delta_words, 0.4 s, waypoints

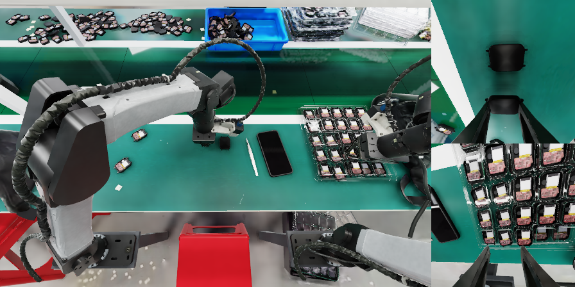R 410 469 186, -8 98 17, 99 9 -10, 47. L -28 524 265, 2 100 3, -1 3 -100, 44. Camera 562, 1 91 42, 100 -1 0

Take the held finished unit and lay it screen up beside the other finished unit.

R right 31 down 19 near 16 tipnear 8 ccw 5 tipright 5 open 1 L left 6 down 5 near 7 tipnear 2 ccw 1 tipleft 2 close 44
